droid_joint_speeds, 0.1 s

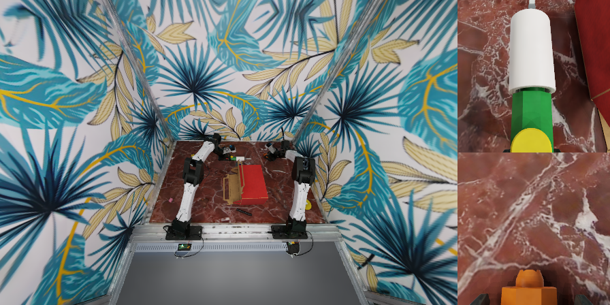R joints -8 137 101 -22 -35 -44, 565 -283 22, 49 52 -70, 73 -69 0, 57. L joints -17 141 128 -61 44 67, 475 37 96, -2 -71 -70, -100 2 2, 26. Camera -105 62 890, 63 -2 -78, -1 -100 2

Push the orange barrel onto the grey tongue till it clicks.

[0.00, 0.00, -0.01, 0.01, -0.01, 0.00, 0.42, 0.00, 0.00, 0.00, 0.00, 0.00, 0.00, 1.00]
